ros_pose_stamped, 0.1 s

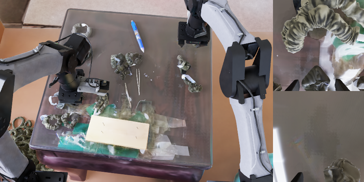R 500 -162 32, 12 1 -99, 0 -100 -1, 50. L 282 212 21, 1 1 -100, -100 -4 -1, 53. Camera -88 -7 843, 44 3 -90, 5 -100 0
right_pose: {position: {x: 0.5004, y: -0.1622, z: 0.0322}, orientation: {x: -0.998, y: 0.003, z: -0.062, w: 0.003}}
right_gripper: {position: 0.0504}
left_pose: {position: {x: 0.2817, y: 0.2120, z: 0.0213}, orientation: {x: -0.721, y: 0.693, z: -0.003, w: 0.007}}
left_gripper: {position: 0.0533}

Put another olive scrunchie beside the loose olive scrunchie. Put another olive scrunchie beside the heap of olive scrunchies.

right_pose: {position: {x: 0.5005, y: -0.1669, z: 0.0270}, orientation: {x: -0.998, y: -0.001, z: -0.062, w: 0.001}}
right_gripper: {position: 0.0517}
left_pose: {position: {x: 0.2750, y: 0.2165, z: 0.0157}, orientation: {x: -0.724, y: 0.689, z: 0.005, w: 0.001}}
left_gripper: {position: 0.0537}
